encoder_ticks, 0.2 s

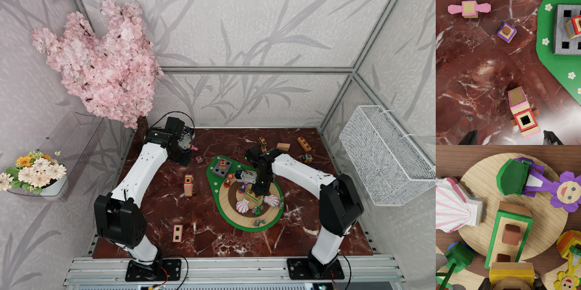R joints 33 104 80 -65 0 -34, 281 -116 81, 2 2 -100, 92 -39 1, 31. L joints -15 93 90 -62 2 10, 373 202 200, 40 -14 -90, -41 -91 -4, 49. Camera -128 68 882, 64 -1 -77, -1 -100 0
2429,3230,2958,1311,2045,1662,31,1879,3106,3073,1345,2069,2164,49

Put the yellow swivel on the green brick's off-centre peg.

2430,3231,2954,1316,2048,1667,0,1879,3106,3073,1345,2069,2164,50
